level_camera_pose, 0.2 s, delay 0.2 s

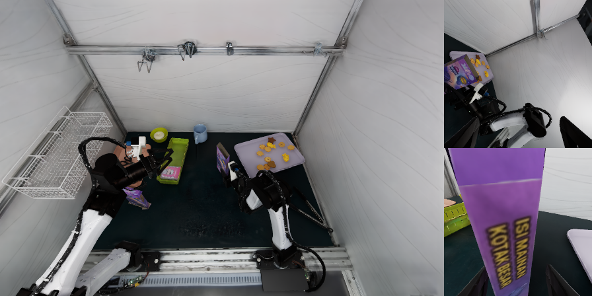R 39 842 540, -47 11 88, 88 0 47, 59. L -181 530 391, 80 4 60, 26 -92 -30, 88. Camera 927, 1 78 63, 100 -1 0
R510711385453511588588500547059 L455632348580504560526408470088

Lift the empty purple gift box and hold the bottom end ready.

R510713385453512587588500548058
